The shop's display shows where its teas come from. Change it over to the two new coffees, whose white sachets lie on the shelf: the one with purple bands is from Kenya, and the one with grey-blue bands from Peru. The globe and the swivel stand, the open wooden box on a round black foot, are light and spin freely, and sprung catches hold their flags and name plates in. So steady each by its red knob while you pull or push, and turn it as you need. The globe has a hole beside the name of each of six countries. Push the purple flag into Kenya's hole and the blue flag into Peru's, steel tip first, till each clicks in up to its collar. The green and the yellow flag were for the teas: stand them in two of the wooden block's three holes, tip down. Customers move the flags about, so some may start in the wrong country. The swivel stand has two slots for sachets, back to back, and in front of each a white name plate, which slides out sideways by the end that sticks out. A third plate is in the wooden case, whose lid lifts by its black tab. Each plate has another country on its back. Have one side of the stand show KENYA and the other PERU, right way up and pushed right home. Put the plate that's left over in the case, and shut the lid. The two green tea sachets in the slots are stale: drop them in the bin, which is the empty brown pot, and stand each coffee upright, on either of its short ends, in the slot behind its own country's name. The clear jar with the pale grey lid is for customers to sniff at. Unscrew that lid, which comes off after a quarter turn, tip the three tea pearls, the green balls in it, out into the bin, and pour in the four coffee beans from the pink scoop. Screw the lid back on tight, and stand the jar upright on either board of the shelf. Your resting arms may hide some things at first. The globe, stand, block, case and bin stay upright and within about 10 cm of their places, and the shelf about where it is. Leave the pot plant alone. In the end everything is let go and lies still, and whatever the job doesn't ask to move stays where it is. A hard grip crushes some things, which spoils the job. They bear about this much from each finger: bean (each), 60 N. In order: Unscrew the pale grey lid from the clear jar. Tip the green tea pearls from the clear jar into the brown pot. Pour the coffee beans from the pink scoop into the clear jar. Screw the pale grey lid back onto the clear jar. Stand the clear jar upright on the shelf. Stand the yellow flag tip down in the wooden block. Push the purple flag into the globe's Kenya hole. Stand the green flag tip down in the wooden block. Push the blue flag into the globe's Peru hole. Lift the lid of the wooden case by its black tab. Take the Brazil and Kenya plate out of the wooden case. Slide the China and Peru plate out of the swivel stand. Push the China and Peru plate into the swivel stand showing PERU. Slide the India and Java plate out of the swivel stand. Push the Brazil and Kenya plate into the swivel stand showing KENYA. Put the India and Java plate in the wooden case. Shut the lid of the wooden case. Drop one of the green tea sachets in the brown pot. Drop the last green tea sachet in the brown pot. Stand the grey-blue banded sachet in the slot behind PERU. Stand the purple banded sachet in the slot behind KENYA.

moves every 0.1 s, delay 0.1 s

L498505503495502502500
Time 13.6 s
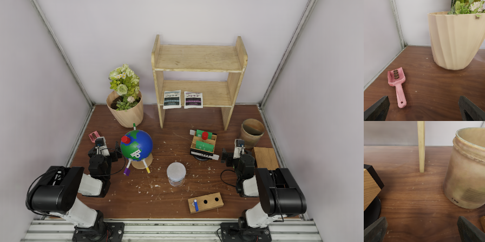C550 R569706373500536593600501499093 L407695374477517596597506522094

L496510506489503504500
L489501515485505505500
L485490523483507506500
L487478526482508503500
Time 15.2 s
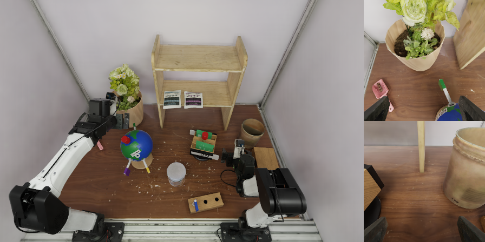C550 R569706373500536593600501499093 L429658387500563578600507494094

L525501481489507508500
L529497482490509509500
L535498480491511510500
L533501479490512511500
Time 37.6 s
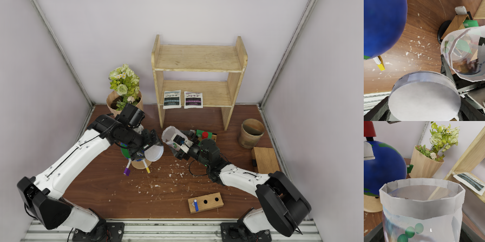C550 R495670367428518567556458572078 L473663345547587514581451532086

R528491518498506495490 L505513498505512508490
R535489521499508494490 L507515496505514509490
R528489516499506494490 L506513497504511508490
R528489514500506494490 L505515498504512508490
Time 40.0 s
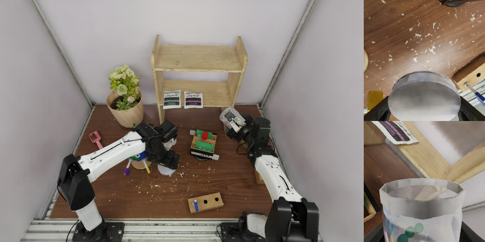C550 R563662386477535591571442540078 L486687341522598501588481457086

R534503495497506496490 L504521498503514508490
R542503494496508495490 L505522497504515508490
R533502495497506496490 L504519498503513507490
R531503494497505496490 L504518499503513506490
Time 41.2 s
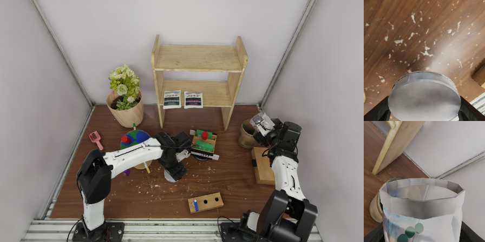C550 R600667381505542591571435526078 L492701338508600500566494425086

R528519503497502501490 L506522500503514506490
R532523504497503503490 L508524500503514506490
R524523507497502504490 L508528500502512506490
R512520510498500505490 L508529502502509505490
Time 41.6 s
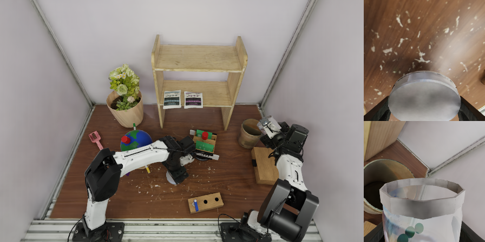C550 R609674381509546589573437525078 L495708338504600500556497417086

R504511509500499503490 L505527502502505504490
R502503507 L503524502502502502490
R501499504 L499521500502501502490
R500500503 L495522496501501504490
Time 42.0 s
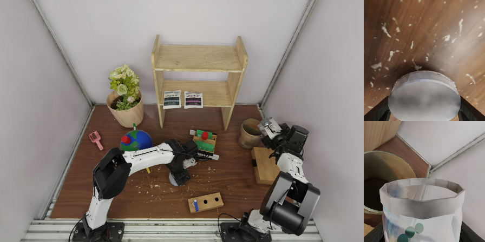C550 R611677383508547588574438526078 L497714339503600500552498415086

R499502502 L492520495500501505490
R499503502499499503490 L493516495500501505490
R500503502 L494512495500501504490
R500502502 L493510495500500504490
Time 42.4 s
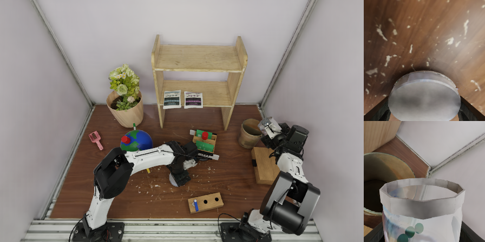C550 R611677383507546588575439526078 L497717339503600500552499414086

L493510495500500504490
L492510494499500505490
R500502498 L494508495499500504514
R500503498 L496505497500500503509
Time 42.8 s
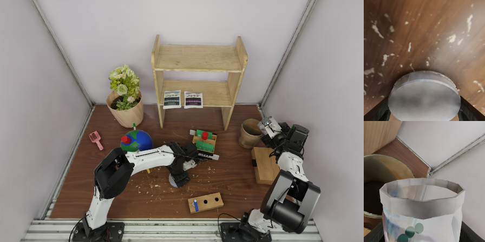C550 R611677384506546589575439526078 L497718339502600500551500414086

R501502498 L496503498500500502507
R500502499 L497501499
hold
hold
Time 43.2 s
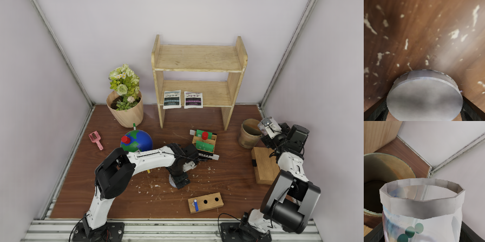C550 R611678384506547588575440526078 L496720338500600500551501414093

L498493499
L497488498499500501500
L496485497499500502500
L496484498
L501481501
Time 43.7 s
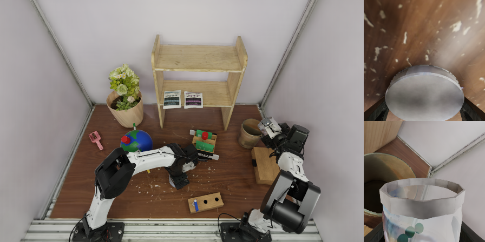C550 R611678384506547588575440526078 L494719337497600499551501414093

L505480503
L506479504502499497500
L506479504502499496500
L506479503502499496500
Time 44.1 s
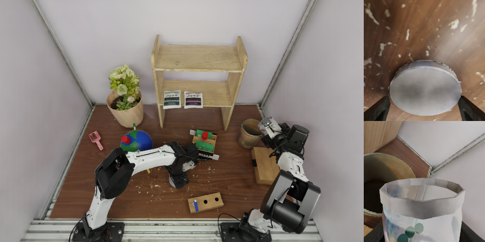C550 R611678384506547588575440526078 L494717337496600499551501414093

L506480503502500496500
L507480504502500496500
L506481504502500496500
L506482503502499496500
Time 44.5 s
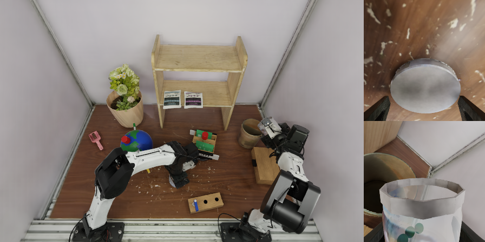C550 R611678384506547588575440526078 L494716337496600498551501414093

L506483503502500496500
L506484503502500496500
L506485503502499496500
L504488502502500496500
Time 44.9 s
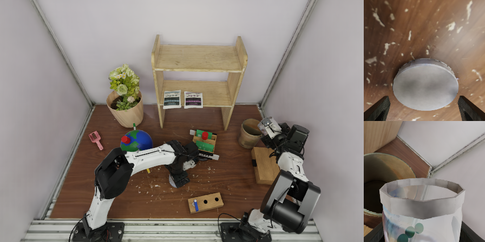C550 R611678384506547588575440526078 L495714338497600499551501414093

L502493500
hold
L500503499
L499504499
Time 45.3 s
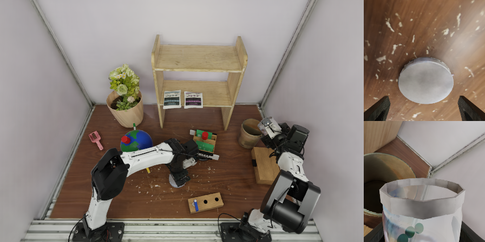C550 R611678384506547588575440526078 L496711338500600501551501414093

L499504499
L500504499
L500504499
L500504499
L499504499
L499503499
L500502500
hold
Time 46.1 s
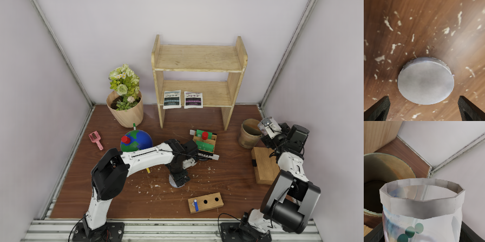C550 R611678384506547588575440526078 L495712338500600501551501414093

hold
R500502499496500497490 L497495506503502501500
R500504498492501495490 L494489512506504501500
R501504496488501491490 L491477521511506500500
R502500497486501489490 L489466527516507499500
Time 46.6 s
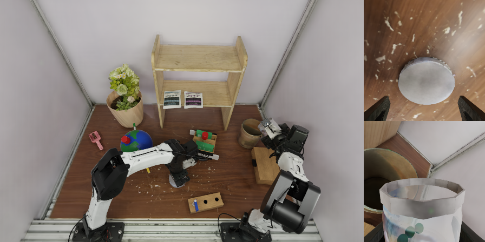C550 R612679383508550586574439528078 L495712339499600502550502413093

R502496497485500487490 L488456532519508498500
R502496497485501487490 L486452536520505497500
R501498496484501487490 L485455537520503497500
R500500496484501487490 L485457538520501497500
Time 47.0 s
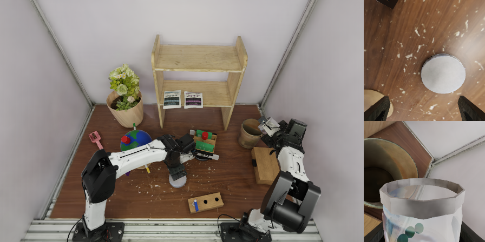C550 R612677383515558580567434535078 L492701346502599517545514412093

R501502496487501490490 L489465531517501498500
R502502496487501490490 L489464531516499497500
R502500497486501489490 L488463532517497496500
R501496499486500488490 L486457537518495495500
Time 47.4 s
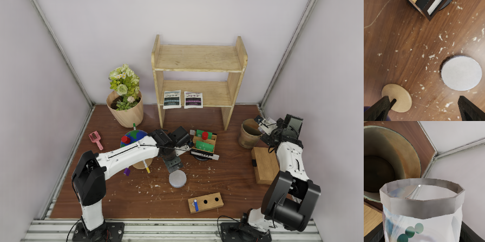C550 R612677383521565573560432543078 L489693353504595529546524414093

R500496499489500490490 L488461532517496495500
R501498497489501491490 L488462530515495494500
R501500496488501491490 L489464529515494494500
R500498498488501490490 L486463530515492493500
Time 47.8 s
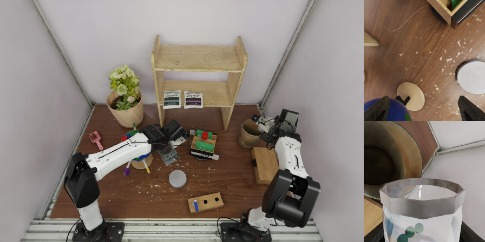C550 R611676383527569567553431550078 L485685360506591540551532420093

R499495499488500489490 L485462531515491492500
R500495499488500489490 L484463529514490491500
R500496499488501489490 L483465527513489491500
R500497498487501489490 L482467525513488491500
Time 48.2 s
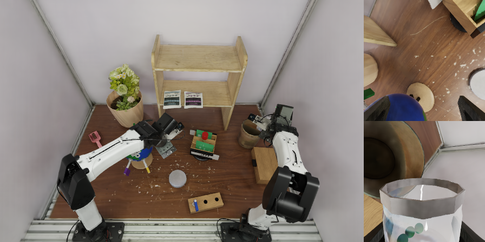C550 R610674385533572561546431556078 L480678367508587549558536427093

R500498497487501489490 L481469524512487491500
R499497498485501487490 L475468525513484489460
R499496498482501484490 L468467526513480487460
R499497498485501486490 L473473521511483489464
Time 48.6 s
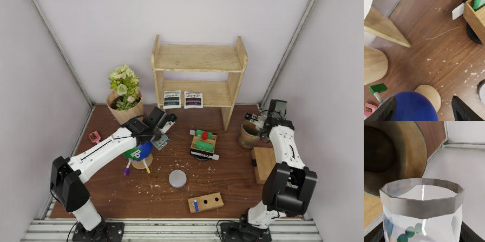C550 R609674386541574553538433564078 L474672373508582556569536437065

R499497496483501485490 L472471522511482488485
R500497494481502483490 L470472522512480487492
R500495496484502486490 L475477518510484490500
R499494496483502485490 L470475518511482488500
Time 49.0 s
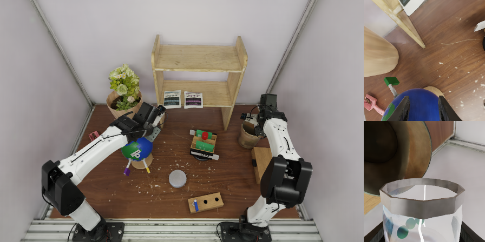C550 R607673388550574544529438573078 L466667378506578563582532453040

R499494495481502483490 L468473519512481487500
R497492499480501482490 L460473521512477485500
R494494500480500482490 L457471521513475483500
R496496498484500486490 L457472520514475483500
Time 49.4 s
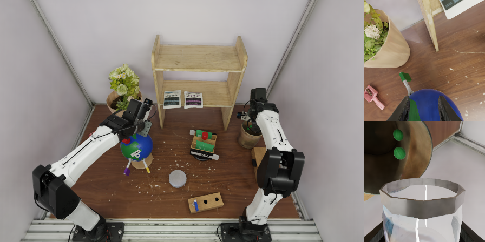C550 R605671391560572535520444580078 L456663382502573568592525470040

R498497497488501489490 L457474518514476483500
R502497494491501492490 L456476517515476483500
R503496494493501494490 L456478516516476482500
R503497493494501496490 L455481514517476482500
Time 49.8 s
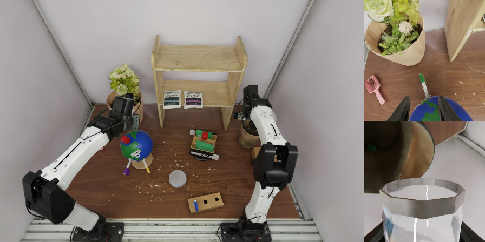C550 R604671393565570530516449585078 L442659386495568573599512495040

R502497494495501496490 L455482514518476483500
R502498494495501497490 L454486513519477484500
R502499494495501497490 L454489513519477486500
R501499495496500497490 L463489511517482489500
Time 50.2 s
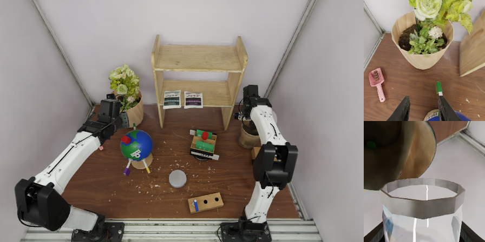C550 R604670392566569529515450585078 L428661388487562578598497518040

R500500498500500500490 L465492510517484492500
R500501501503499503490 L464496508517484494500
R501501503506499505490 L458502505517483495500
R501501502506499506490 L467495506515487497500
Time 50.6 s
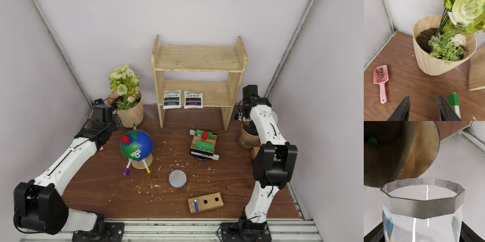C550 R604670392567569527515451586078 L418666389479557580594488533040

R500500502508499508490 L472494506515488499500
R501497500511499510490 L475493507515489500500
R503495499514499512490 L471501504514488501500
R503493499516499513490 L467505503513487501500
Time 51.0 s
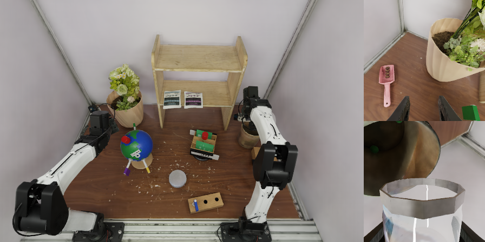C550 R604673392563572530516450585078 L410672388472553580590484541040

R502491500518499514490 L467509502513487503500
R501492501519499515490 L469514502512488505500
R501494500520499516490 L470520502511488506500
R500492502517499513490 L476511504510491505500
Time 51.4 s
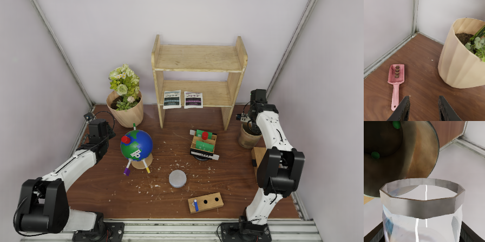C550 R605674390556575537522444580078 L402681386463548580586484549040

R500491503517499513490 L478511503510492507500
R499490504518499514490 L479511501510492509500
R501491501519499515490 L478521497508492511500
R500489502517499513490 L480515498506493509500
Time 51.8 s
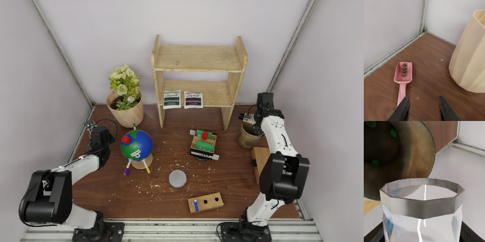C550 R607675389548576544528439574078 L398691385457545578583486554040

R499487504518499513490 L481513498506493509500
R498487505518499513490 L483510499506494509500
R498489503518499514490 L484517497504494509500
R499488502517499513490 L485518495502494509500
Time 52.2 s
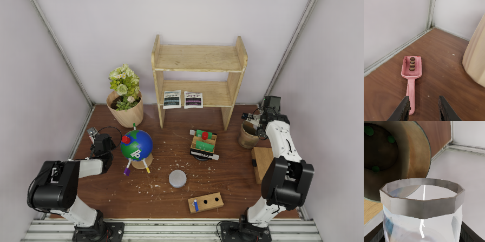C550 R608675388541576550535436568078 L395702383451543576582492557040

R497487504515498510490 L486505499504495507500
R497486505515498510490 L488500500504496506500
R497487504516498510490 L489499500503496505500
R499488503516499510490 L490504499501496504500
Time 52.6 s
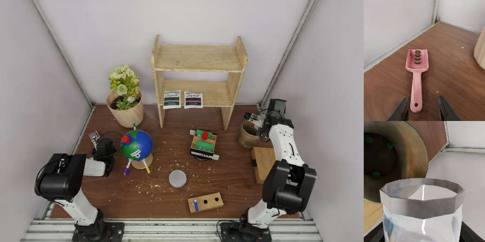C550 R608675387535575556541434563078 L393708381448542574581497558039

R498487503515499510490 L491507497500496504500
R498484505515499509490 L491506497500497504500
R497484505514498508490 L491505497500497503500
R497485504513498507490 L492502499500497503500
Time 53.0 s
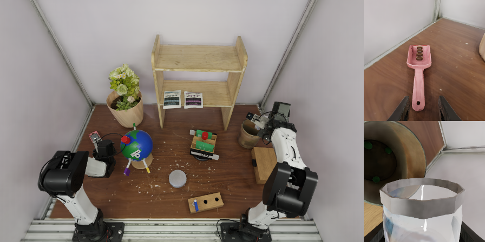C550 R609676387531574560546433558078 L393711381447543573581499559039

R498487502517498510490 L492498500501497503500
R500487500521499515490 L492497500502497503500
R500487500519499514490 L493496500502497503500
R497482505517498510490 L493496500502497503500
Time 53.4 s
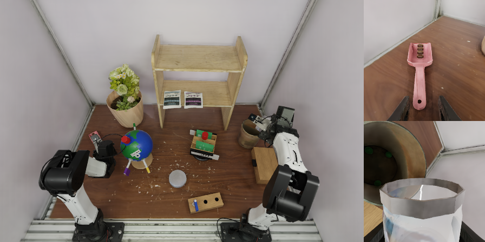C550 R610677385526571565552433553078 L392712380447544572581500559039

R493479509514497505490 L493496500502497503500
R493481507511497504490 L494497500501498502500
R494483505510497503490 L495497500
R495484504509497503490 L497498500
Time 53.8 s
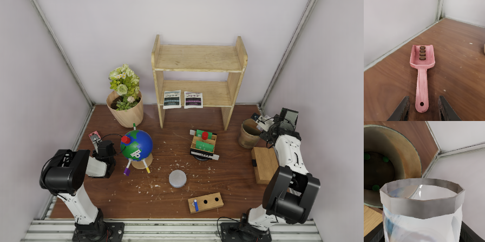C550 R611676386523568569555432548078 L391712380445542572579501561039

R496486503508498502490
R498491503505499501490
R500497501
hold
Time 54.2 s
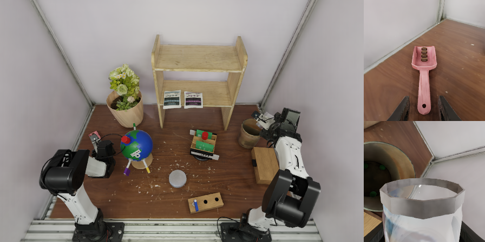C550 R609672387520563575556430544078 L390712380444541572579501561039

R501503499
R501503499
R500502499
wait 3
R502503498502500503490
R503505496505501506490
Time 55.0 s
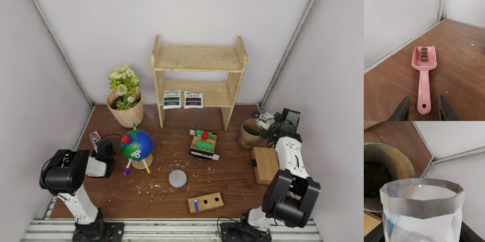C550 R609672387520563575556430544078 L390712380444541572579501561039

R504505495507501508490
R503501497507500507490
R501496500506499505490
R500495500505499503490
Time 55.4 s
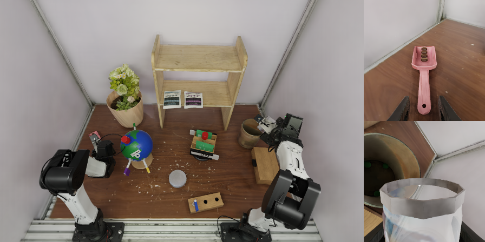C550 R611676384518563576562433541078 L390712380444541572579501561039

R499496500503499502490
R498496500
R498495501
R499495501
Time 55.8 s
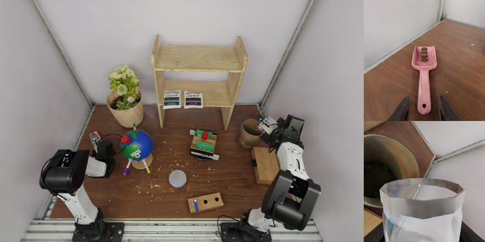C550 R611677384517562577563433540078 L390712380444542572579501561039

R499495501
R499495501
R499495501
R499496501
R500497501
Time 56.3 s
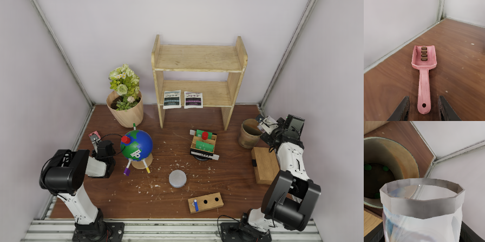C550 R611676384516561577563433540078 L391712380444542572579501561039

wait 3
L497501507
L493503513501501500500
L488507520
L485514523
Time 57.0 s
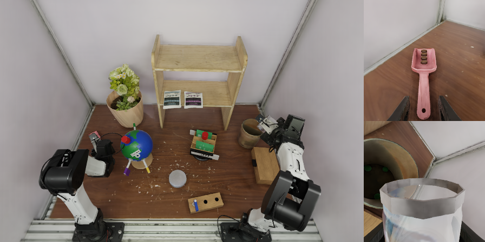C550 R611676384516561578563433540078 L389711382444541572579500561039

L487516521499501501500
L489514518
L494508512
L497505508
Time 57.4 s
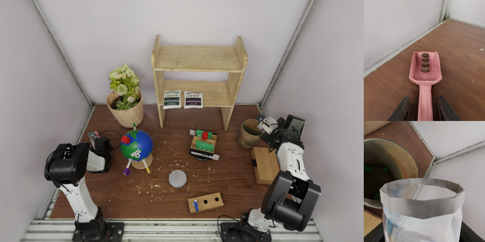C550 R611676384516561578563433540078 L384715387444542571578500562039

L500503504
L501504504
L500504503
L500504503
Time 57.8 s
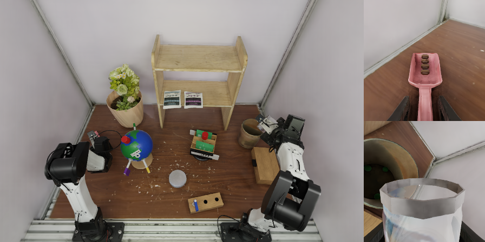C550 R611676384516561578563433540078 L384715388444542572579500562039

L500504503
L500502502
L500500501500499500494
L500499500500499500494
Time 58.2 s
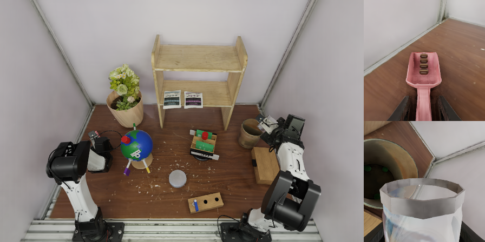C550 R611675384516561578563433539078 L384716389444541572579501561038

L500500500500499500488
L500501499499499500488
L500501499499499500488
L500501499499499500488
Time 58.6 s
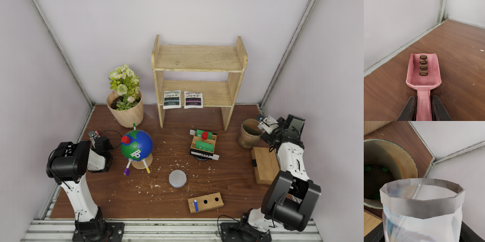C550 R611675384516561578563433539078 L384716389444541572579501561023

L500501498499499500488
L500501498499499500488
L499501498499499500494
L499501498500500500494
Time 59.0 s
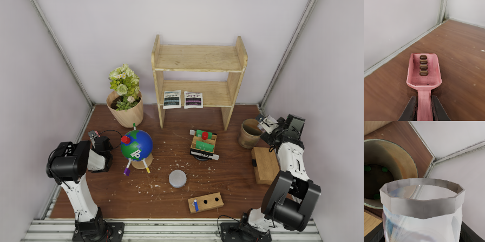C550 R611675384516561578563433539078 L384716389444541572579501561022

L501495500502500502494
L502488501505500504504
L502481501508500506500
L502475500511501507500
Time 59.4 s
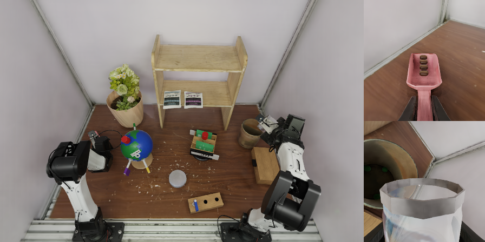C550 R611675384516561578563433539078 L384715389442539572578501562022

L502474498511501508500
L501472498512501509500
L502475499510501507500
L502480498508501506500
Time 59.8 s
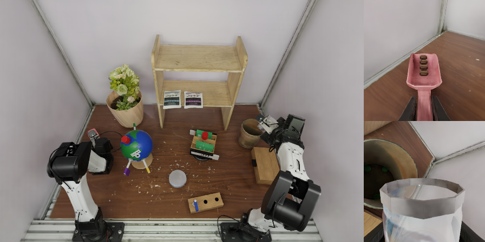C550 R611675384516561578563433539078 L384710389441530574578501562022

L502486498506501504500
L502490498504501503500
L502492499503501502500
L502494498502501502500
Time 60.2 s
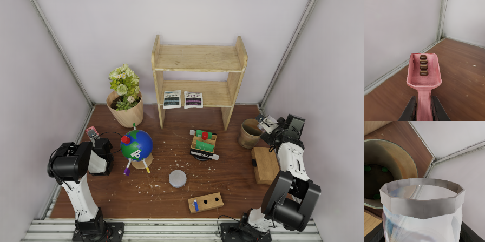C550 R611675384516561578563433539078 L384707389440526575578501562022

L502494498502501502500
L502495499
L501495500
L500496500
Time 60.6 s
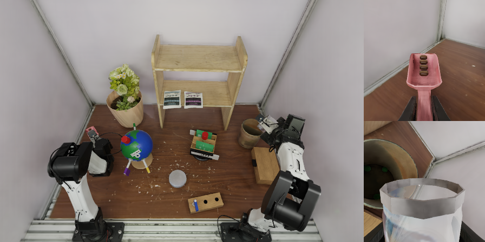C550 R611675384516561578563433539078 L384707389440524576579502562022

L500498500
hold
hold
hold
